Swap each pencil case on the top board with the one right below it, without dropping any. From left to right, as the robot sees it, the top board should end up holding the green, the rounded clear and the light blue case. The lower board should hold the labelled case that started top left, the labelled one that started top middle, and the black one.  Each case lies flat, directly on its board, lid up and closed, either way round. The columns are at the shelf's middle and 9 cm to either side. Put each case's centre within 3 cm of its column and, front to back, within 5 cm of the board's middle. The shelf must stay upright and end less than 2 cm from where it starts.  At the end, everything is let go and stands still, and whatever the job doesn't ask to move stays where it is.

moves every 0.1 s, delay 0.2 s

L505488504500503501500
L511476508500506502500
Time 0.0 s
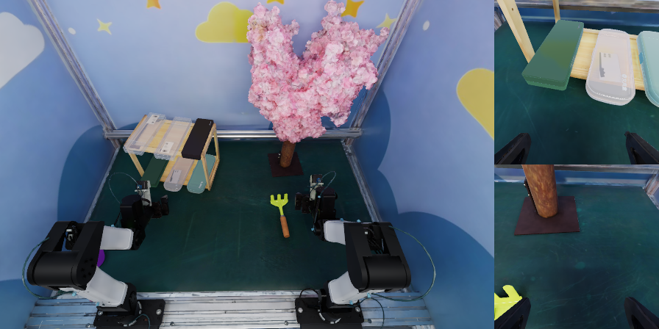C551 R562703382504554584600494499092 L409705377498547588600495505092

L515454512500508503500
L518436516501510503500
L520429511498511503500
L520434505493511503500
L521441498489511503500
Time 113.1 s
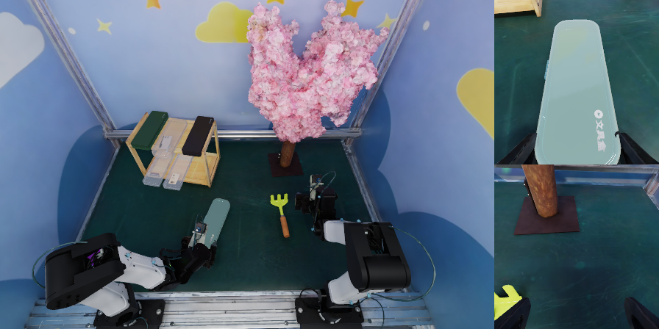C551 R562703382504554584600494499092 L462717340522559578596500472075

L497494504502497500490
L497494504503497500490
L497495504502497500490
L497495504502496500490
L497494504502496500490
L497495504502497500490
L497494504503497500490
L497495504503497500490
L497494504502496499490
L497495504502496500490
L497494504503497500490
L497494504503497500490
L497495504502497500518
L497494504502496500518
L497495504502496500516
L497494504503497500500
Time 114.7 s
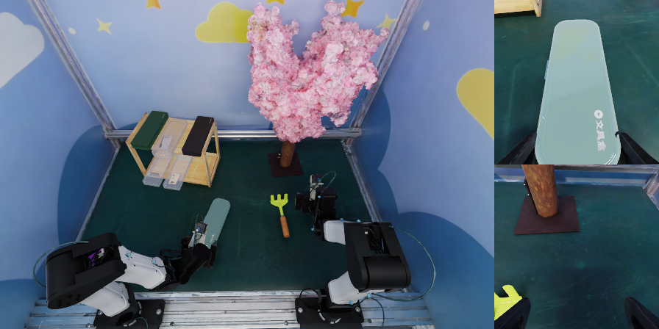C551 R562703382504554584600494499092 L462717340522559578596500472083

L498494504503497499500
L498494504503497499500
L498486504504496499500
L499477504504496499500
L498467508505496499500
L499459512505496499500
L498454522504496500500
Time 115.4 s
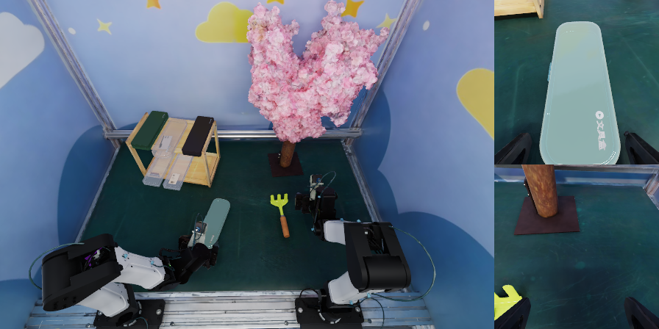C551 R562703382504554584600494499092 L462714340522558579596500473091

L495453531502496503500
L491451538501496504500
L491451539500498504500
L490455538499499505500
L490458538498500505500
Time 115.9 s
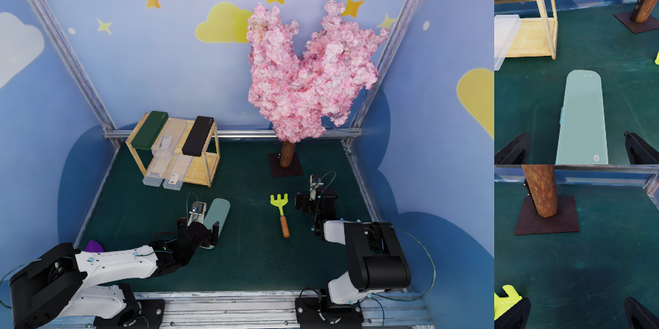C551 R562703382504554584600494499092 L462694353519552583598498479091

L490458538499500505500
L489458538498501504500
L489459538498501504500
L488457538499501504500
L488456538500502503500
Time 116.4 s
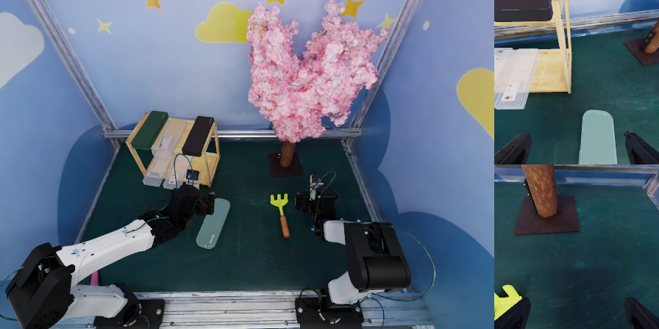C551 R562703382504554584600494499092 L458677369515552584598499483091

L487455538500502503500
L486458540499502503500
L485460541499502503500
L488475535498502502500
L491489527497502502500
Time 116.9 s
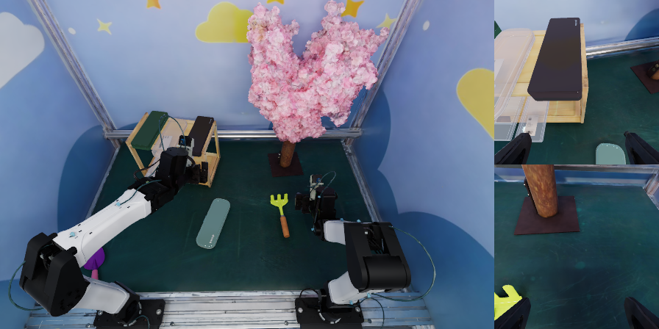C551 R562703382504554584600494499092 L453658388514550586599501484091

L495498519497502502500
L496499515497502501500
L497495510
L497492510
L498492509
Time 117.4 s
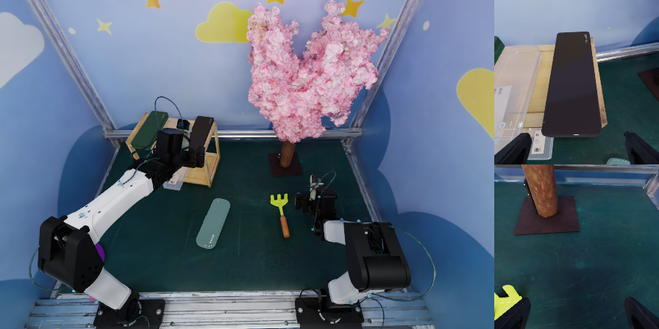C551 R562703382504554584600494499092 L450656398514553583598502482091

L499494511
L498495511
L498493511501499499500
L498489509502498499500
L498485506504498498500
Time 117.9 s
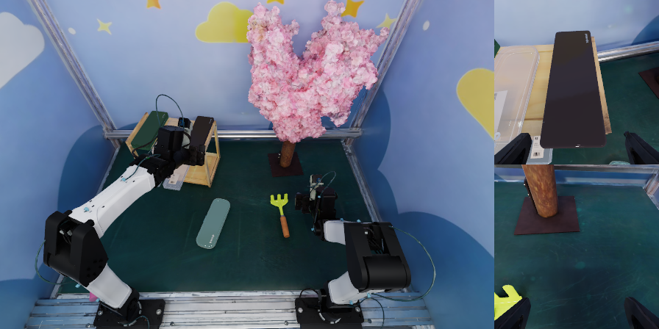C551 R562703382504554584600494499092 L450658401515555582598502481091

L497486503504498498500
L497487502503498498500
L497488502503498498500
L497488502503498498500
L497488502503498499500
L497487502503498499500
L497488502503498499500
L497488502503498498500
L497487502503498498500
L497488502503498498500
L497488502503498499500
L497488502503498499500
L497487502503498499500
L497487506504498497500
L498486510505499496500
L498487512505499497500
L498490513505499497500
